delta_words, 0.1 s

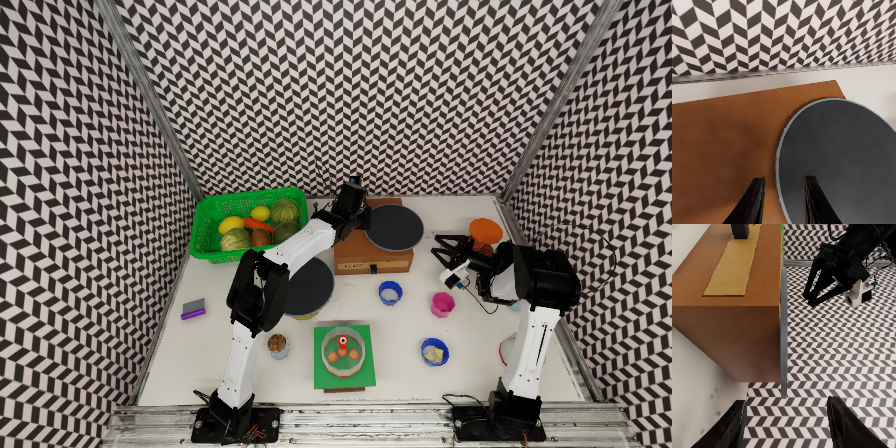R 289 786 555, -87 0 50, 0 -100 -1, 58. L 64 731 636, 34 62 70, 94 -21 -27, 27. Camera 892, -1 77 63, 100 2 0

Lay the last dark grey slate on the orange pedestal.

R left 17 up 1 away 27 tipaway 0 open 1 L right 0 close 1
